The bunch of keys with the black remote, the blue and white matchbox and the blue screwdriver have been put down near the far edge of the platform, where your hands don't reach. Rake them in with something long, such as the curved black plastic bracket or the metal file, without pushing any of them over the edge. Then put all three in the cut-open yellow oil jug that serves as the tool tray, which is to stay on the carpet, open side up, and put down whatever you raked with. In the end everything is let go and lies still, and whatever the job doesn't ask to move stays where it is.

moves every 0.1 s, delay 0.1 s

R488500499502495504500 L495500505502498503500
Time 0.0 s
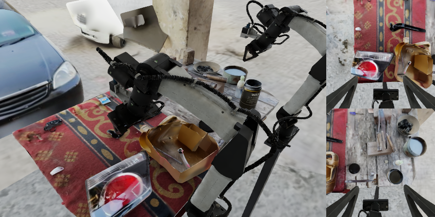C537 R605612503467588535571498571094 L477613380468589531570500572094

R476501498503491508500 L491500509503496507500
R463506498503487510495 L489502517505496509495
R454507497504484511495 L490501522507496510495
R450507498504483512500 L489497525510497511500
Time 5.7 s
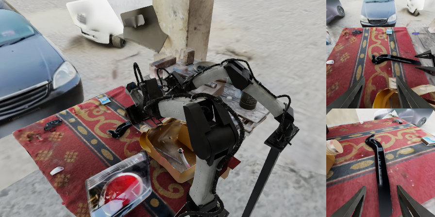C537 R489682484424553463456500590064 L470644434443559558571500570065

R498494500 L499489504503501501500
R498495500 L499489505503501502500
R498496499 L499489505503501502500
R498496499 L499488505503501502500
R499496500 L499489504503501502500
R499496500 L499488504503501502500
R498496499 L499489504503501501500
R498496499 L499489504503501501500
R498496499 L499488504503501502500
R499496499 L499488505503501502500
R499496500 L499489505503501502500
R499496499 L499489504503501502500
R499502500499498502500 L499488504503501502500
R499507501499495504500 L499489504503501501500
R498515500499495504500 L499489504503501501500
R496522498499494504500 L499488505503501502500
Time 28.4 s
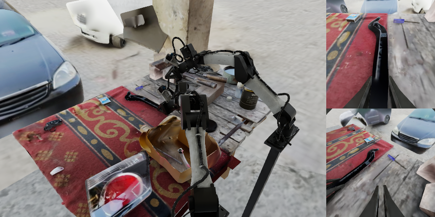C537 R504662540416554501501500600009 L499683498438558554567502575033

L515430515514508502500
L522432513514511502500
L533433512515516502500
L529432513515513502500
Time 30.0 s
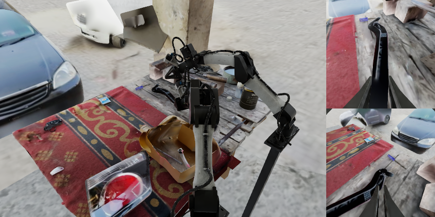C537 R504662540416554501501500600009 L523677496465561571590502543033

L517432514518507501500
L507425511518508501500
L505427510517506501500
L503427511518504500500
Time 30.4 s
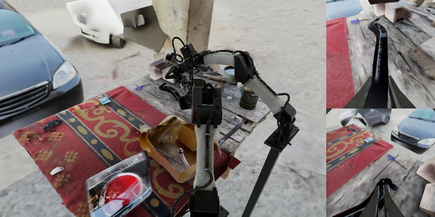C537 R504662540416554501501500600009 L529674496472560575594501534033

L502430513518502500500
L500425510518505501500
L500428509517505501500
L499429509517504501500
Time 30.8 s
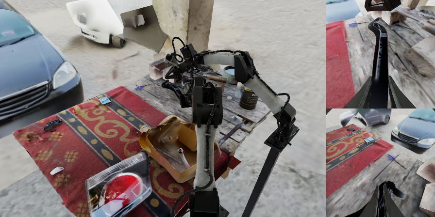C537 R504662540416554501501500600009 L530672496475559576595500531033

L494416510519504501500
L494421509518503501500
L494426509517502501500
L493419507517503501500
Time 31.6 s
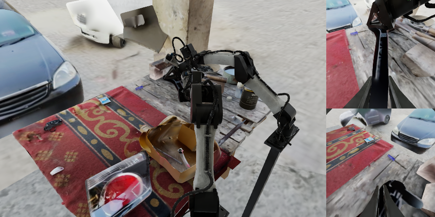C537 R504662540416554501501500600009 L529662496479555581597499526033

L490416505517504501500
L491420506516504501500
L493421506517503501500
L496423507517501501500
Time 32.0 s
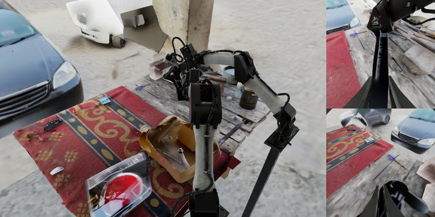C537 R504662540416554501500500600009 L527660496483556581598498522033

L498423508518501501500
L497424508518500501500
L497424508518500501500
L497424509518500501500
L497424509518500501500
L497424509518500501500
L497424509518500501500
L497424509518500501500
L497425509518500501500
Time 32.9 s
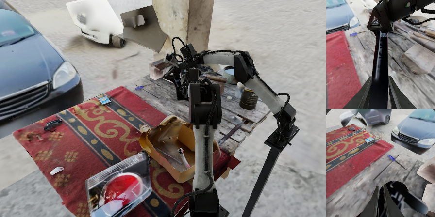C537 R504661540416554500500500600009 L527659495483557581598498522033

R501502501 L498429509518500501500
R500500500 L500500500500500500500
L500500500500500500500
L500503500
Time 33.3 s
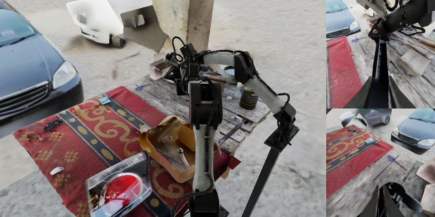C537 R504661540416554500500499600009 L527651496484553583598498521033

L500503500
R500502500 L499503500
L499503500
R500503500 L499503500
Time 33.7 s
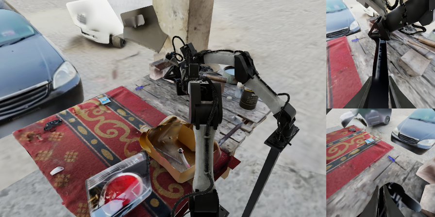C537 R504660540416553501500499600009 L527651496484553583598498521033

R500505500 L499503500
R500505500 L499504500
R501505500 L499503500
R500505500 L495505500500496500500
R500505500 L487508500500490501500
R500505500 L483510499500486502500
R500505500 L485510500500488501500
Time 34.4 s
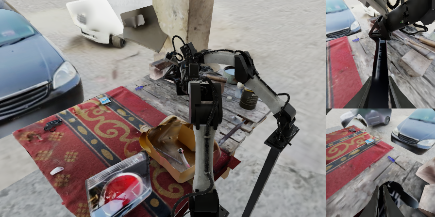C537 R504659540416554501500499600009 L526651496481552583597498523033

R500505500 L489510500500491500500
R500505500 L494511501500494500500
R500505500 L495511501500494500500
R500505500 L495511501500494500500
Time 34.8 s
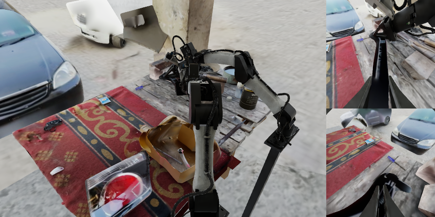C537 R504659540416554501500499600009 L524651495477552582596499527033

R500505500 L495511501500495500500
R500505500 L495511501500495500500
R500505500 L496511501500495500500
R500505500 L496511501500495500500
R500505500 L496511501500495500500
R500505500 L495511501500495500500
R501504500 L496511501499495500500
R501504501 L496511501499496500500
R501504501 L496511502500496500500
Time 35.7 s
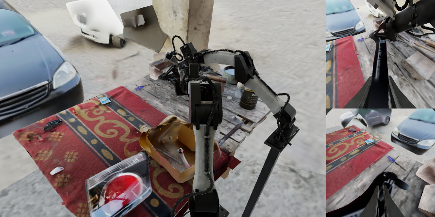C537 R504659540416554501500499600009 L523651495476552582596499529033

R501504501 L496511502500496500500
R501504501 L497511502500496500500
R501504501 L494495504503496500508
R501504501 L491479506507496501500
R501504501 L490473504506498502500
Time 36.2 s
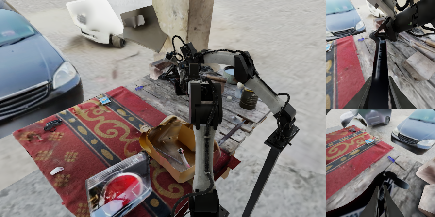C537 R504659540416554501500499600009 L523651495476552582596499529033

R501503500 L488469503505501502500
R501503500 L485481506503503502500
R501502500 L484493510500506502500
R501502500 L485487514502507502500
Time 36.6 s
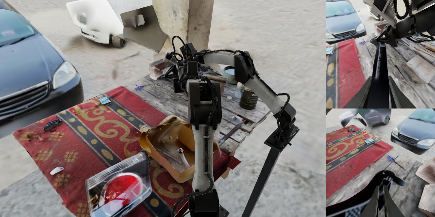C537 R504660540416554501500499600009 L520646497476549584596499528033

R501502500 L488482517503509502500
R501502500 L490484520503510502500
L491490521502510502500
R501502500 L492498521501510502500
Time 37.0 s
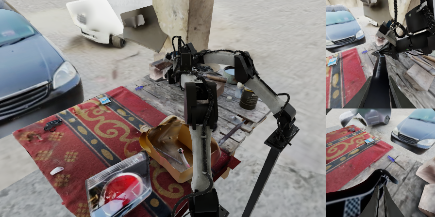C537 R504660540416554501500499600009 L515634502479541589597499524033

L493503521499509501500
R500502500 L495508517499507501500
L497510514498506500500
L503502507500506501500
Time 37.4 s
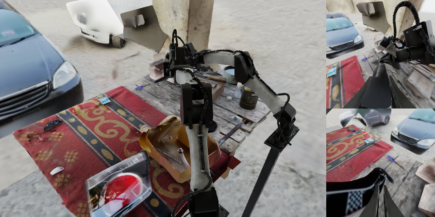C537 R504660540416554501501499600009 L511627507483536592598500519033

L506488504503506502500
L506491502503505501500
L505491502503505501500
L505491502503504501500
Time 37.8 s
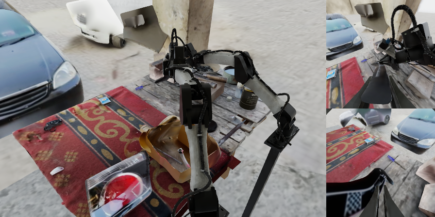C537 R504661540416554501501499600009 L511627508485536592599500516033

L504492502503504501500
L504491502503503500500
R500498499 L503492502503503500500
R500498499 L503492502503503500500
R500498499 L503492502503503500500
R500498499 L503492502503503500500
R500498500 L503491502503503500500
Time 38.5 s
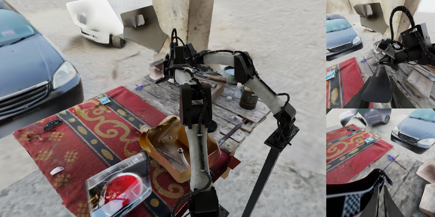C537 R504661540416555501501499600009 L511627508486536592599500515033

R500498500 L503492501503502500500
R500498499 L502492501503502501500
R500497499 L502493501
R500498499 L502493501
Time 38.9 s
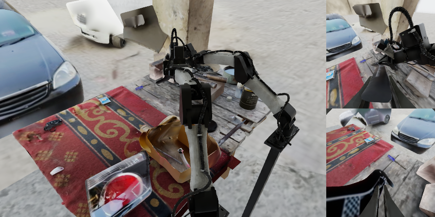C537 R504661540416555501501499600009 L512627508487535593599500514033

R500498500 L501493501
R500497500 L501493501
R500498499 L501493501
R500498499 L501493501
R500498499 L501493501
R500498499 L501493501
R500497499 L501493501
R500498499 L501494501
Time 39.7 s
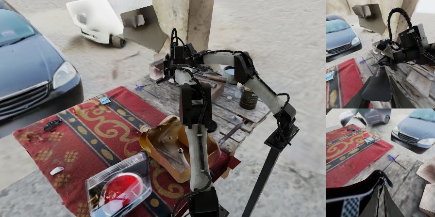C537 R504661540416555501501499600009 L512626508487535593599501513033

R500498499 L500494500
R500498500 L500495500
R500498500 L500496500
R500498500 L500496500
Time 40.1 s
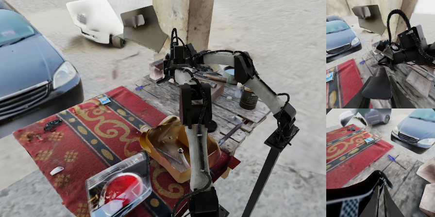C537 R504661540416555501501499600009 L512626509488534593599500513033

R500498500 L499496500
R500498500 L499497499
R500498499 L499497499
R500498499 L499497499
R500498499 L499497499
R500498500 L499498499
R500498500 L499498499
R500498500 L499498499
R500498499 L499498499
R500498499 L499498499
R500498499 L499498499
R500498499 L499498499
R500498499
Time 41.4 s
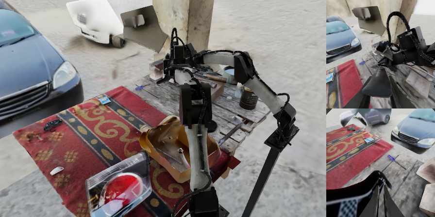C537 R504661540416555501501499600009 L512625509488533594599500513033

hold
hold
hold
R500498500 L500501498
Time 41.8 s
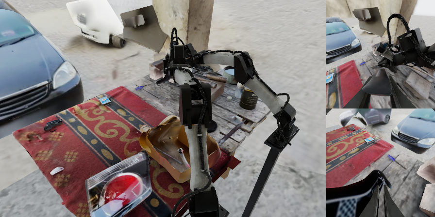C537 R504661540416555501501500600009 L512625509488532594599500513033

R500496500
R499496500 L500501498
R499496500 L500501498
R507482500502498504500 L500501498499499500490
R514469500503496505500 L500501498
R515462498504495506500 L500502498
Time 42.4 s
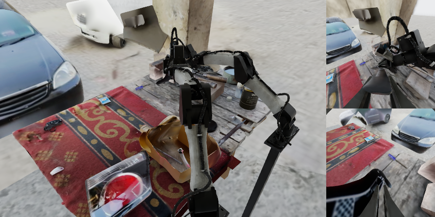C537 R505664540417556500500501600009 L512625509488533594599501513033

R524451501504495506500 L495509504502497500490
R534449502504495505500 L490519508504494500490
R536454502503496504500 L488527510504493500490
R541459501502497502506 L481532511506490500490
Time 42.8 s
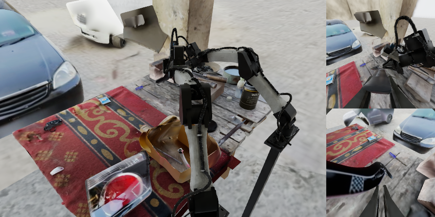C537 R514658541416554497497501600009 L511624510486527595599501515033

R543464498502497500506 L475534513509488500490
R542468494501497499500 L472539514510487499490
R543468491502496499515 L468547516510486498490
R545468488502496498515 L468556518510486498490
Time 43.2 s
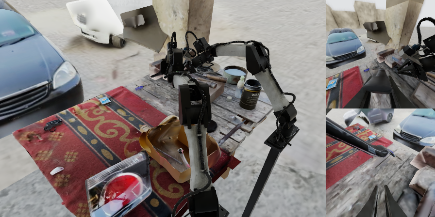C537 R526653541418556496497502600021 L505622512476512596597500524033

R545470485502496498508 L469561518509487498490
R546470484501496497514 L469567518507487498490
R546471483501496497514 L469568517506486497490
R541474484501496498508 L472560516505488497490
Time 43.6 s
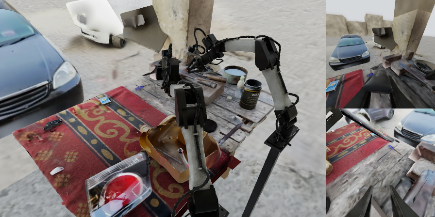C537 R539648539420560495495502600042 L497634516466501594594498534033

R539475483500496498509 L474555516505489497490
R537475482499496499509 L476553515504491497490
R530477484499497500508 L481559514498493495490
R523478487 L485572511489494493490
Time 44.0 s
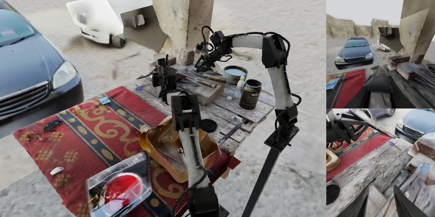C537 R550645537422562494494503600052 L490641521458494591591495541033

R514481489 L491568507487496494490
R503490498502500500500 L498569508484500493490
R496498507504502499500 L503571509483503493490
R496497507504503499500 L506575510482504492490
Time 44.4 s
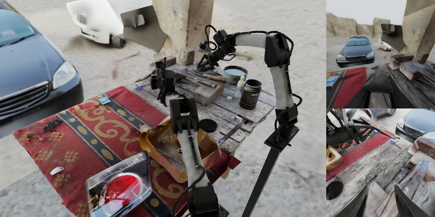C537 R552644536422562493493503600054 L489645522457497590590495543033

R497496508504503499500 L505573508483503492490
R498496507503502499500 L507577507482503492490
R498496505502502499500 L507571505484502493490
R497496505 L506550501485500493490
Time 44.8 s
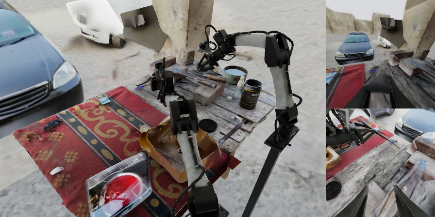C537 R552644537422563495495501600054 L489651524458504591591494542033

R497496505 L506531497486498493490
R497495504 L505523496486497493490
R497495504 L508521491482496491490
R497495504 L511519486479495489490
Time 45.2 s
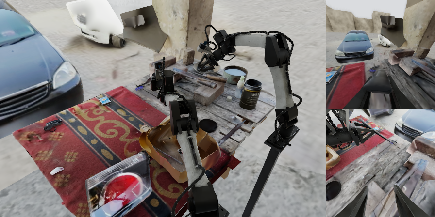C537 R552644538423563495495501600054 L489650524458506590590494542033

R497495504 L519518481476495488490
R497495504 L526518477475494488490
R497495504 L531517475476494488490
R497496503 L534518474478494489490
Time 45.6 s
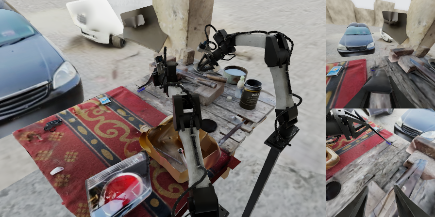C537 R552644538423563496496500600054 L493642520456519588588492546033

R498498502 L534523470480494491490
L534526467482493492490
L533522465487493494490
R500502500 L534513466493492496490
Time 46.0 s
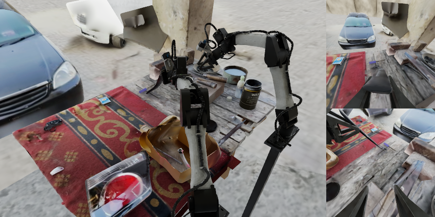C537 R551643539423563498496499600054 L505640512455533583586491550033

R500502500 L534512464495492497490
R500502500 L534514465495492498490
R500502500 L524515474496493498490
R500502500 L523517474496493499490
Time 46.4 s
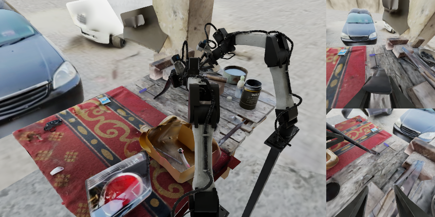C537 R551643539423563498496499600054 L516639502453535581584491553033

L523520471495493499490
L519520472495493500490
L525519470494495500490
L529520469495495501490
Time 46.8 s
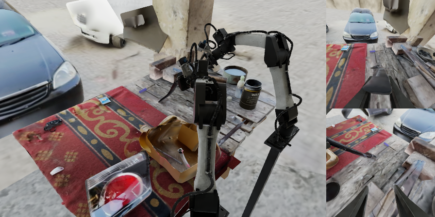C537 R551643539423564497496499600054 L522639496451535580583490555033

L522519473495495501490
L522512477497495503490
L519505480500496505490
L512496483504495506490
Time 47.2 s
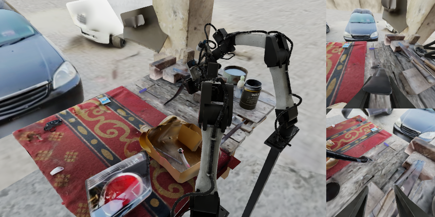C537 R551643539423563498496499600054 L531640489450534579582492556033

L507488488507495507490
L502485493508495506490
L499489492506494506490
L500495491504494506490
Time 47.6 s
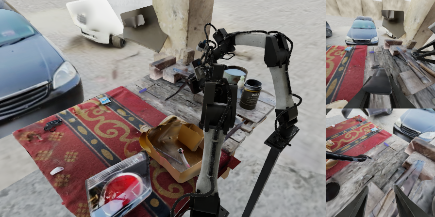C537 R551643539423563498496499600054 L533634487447525581582489557033

L502502491501495506490
L503509493499496505490
L502514495497497504490
L500516498496498503490
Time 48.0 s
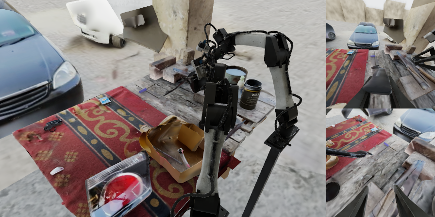C537 R551643539423563498496499600054 L533630486444518581580488558033

L499518501495499501490
L498520503494499500490
L498522505494500500490
L500522505494500500490
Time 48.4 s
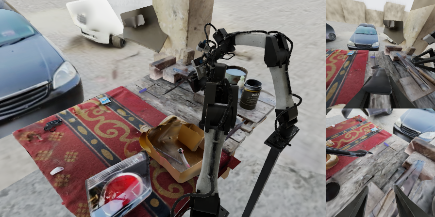C537 R551643539423563498496499600054 L533630486444517581580487558033

L500522504494500500490
L501522504494500500490
L501522504494500500490
L501522504494500500490
L501522504494500500490
L501521504494500500490
L501521504494500500490
L501520503494500501490
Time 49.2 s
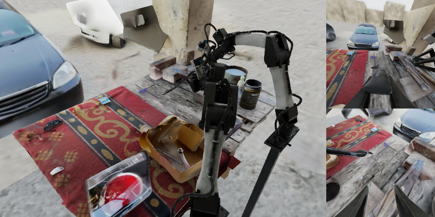C537 R551643539423563498496499600054 L533631487444518581580487558033

L500516502495500501490
L500514501495500501490
L500514501495500501490
L500514501495500501490
L500514501496500501490
L500514501496499501490
L500513501496499501490
